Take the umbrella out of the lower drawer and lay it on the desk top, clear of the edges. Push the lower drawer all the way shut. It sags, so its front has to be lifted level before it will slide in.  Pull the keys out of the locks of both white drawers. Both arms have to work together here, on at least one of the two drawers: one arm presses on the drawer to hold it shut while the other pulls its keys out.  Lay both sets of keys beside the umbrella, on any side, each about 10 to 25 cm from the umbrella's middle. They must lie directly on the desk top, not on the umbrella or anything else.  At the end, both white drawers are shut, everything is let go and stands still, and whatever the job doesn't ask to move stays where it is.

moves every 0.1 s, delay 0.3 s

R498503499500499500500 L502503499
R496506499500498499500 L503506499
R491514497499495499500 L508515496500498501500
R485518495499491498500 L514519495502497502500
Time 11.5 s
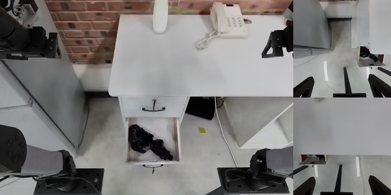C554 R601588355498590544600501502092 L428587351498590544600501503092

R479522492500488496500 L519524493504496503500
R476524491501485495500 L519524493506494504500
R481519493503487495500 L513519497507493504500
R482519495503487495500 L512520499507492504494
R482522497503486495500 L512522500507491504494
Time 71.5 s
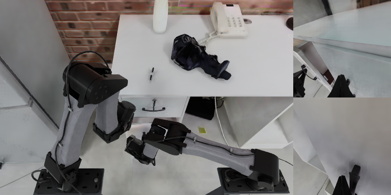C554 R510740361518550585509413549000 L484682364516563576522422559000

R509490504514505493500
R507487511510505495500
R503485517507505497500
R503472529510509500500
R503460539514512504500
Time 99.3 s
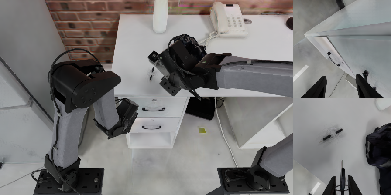C554 R526626367490573567559450563021 L485686356516579559545441567050

R488512530503489497500
R487510527503493500500 L500499502
R487510523503495502500 L500499502
R488507520503496503500 L500499502
R490506519503497503500 L499499502
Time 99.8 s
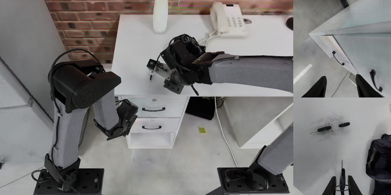C554 R528632372492576565542444571021 L484687354515581557546444569050

R492505517502498503519 L500499502
R493507515501498502519 L500499502
R494507513501498502512
R494507513 L500499502
R494507512
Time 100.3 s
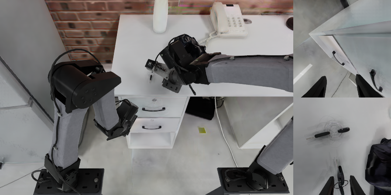C554 R527633375490574566540442571039 L484687354515581557546444569050

R495508512
R496501507 L501499501
R497492501
R499477490
R500467484
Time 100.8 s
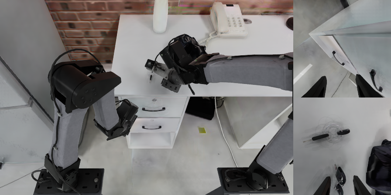C554 R526635377490574566540442571040 L484687354515581557546444569050

R501464482
R501459481
R499461482
R500465483
R501469485
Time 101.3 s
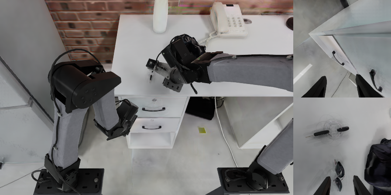C554 R527631374489575565539443572040 L484687355515581557545443569050

R502472486
R503473488502503501500
R503473489502503501500
R503472491503503502500
R504471491503503502500
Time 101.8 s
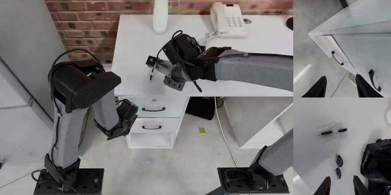C554 R527626370488576564537444574040 L484687355515581557545443568050

R504471492503503502500
R503473493504503501500
R502477495504503501500
R502479495503503501500
R503480496503503501500
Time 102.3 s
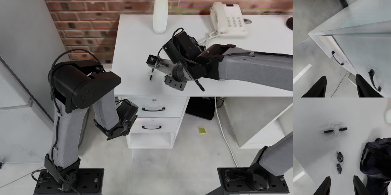C554 R527622368488576564538444574040 L484687355515581557545443568050

R503479497504503502500
R502482497504503502500
R502488498502502501500
R501496500
hold
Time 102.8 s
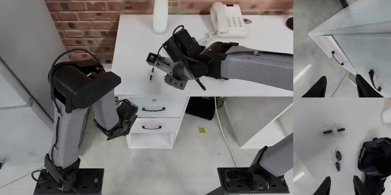C554 R528618367488574566539443572040 L484687355515581557545443568050

R501504500
R500503500
R500503500
R500503500
R500503501
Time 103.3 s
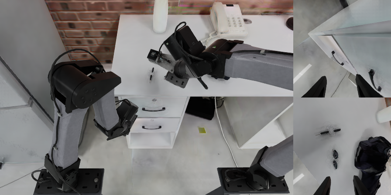C554 R528616367489574566540442571040 L484687355515581557545443568050

R500503501
R499503500
R499503500
R500502500
R500502500
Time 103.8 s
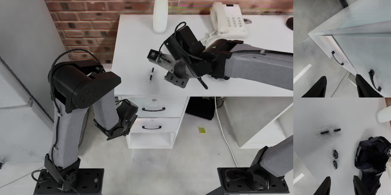C554 R528617367489574566540442571040 L484687355515581557545443568050

R499502500
R499502500
R500502500
R500502500
R499502500
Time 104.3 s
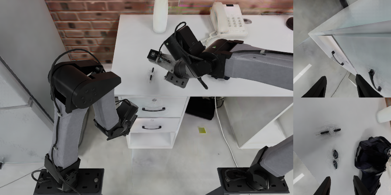C554 R528617367489574566540442571040 L484687355515581557545443568050

R499502500
R499502500
R500502500
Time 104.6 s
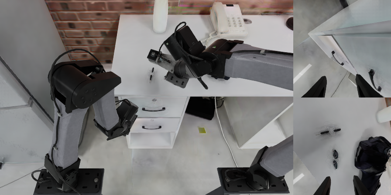C554 R528617367489574566540442571040 L484687355515581557545443568050

done
